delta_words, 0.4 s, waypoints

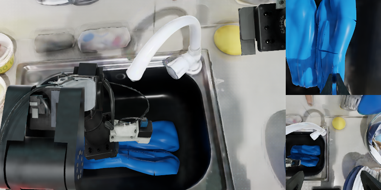R 208 511 369, -3 88 48, 100 -1 8, 92. L -71 857 283, 26 95 -16, 6 -18 -98, 8. Camera 971, 0 89 45, 100 0 0

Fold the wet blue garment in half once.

R right 0 L right 2 up 7 near 20 tipnear 2 close 8
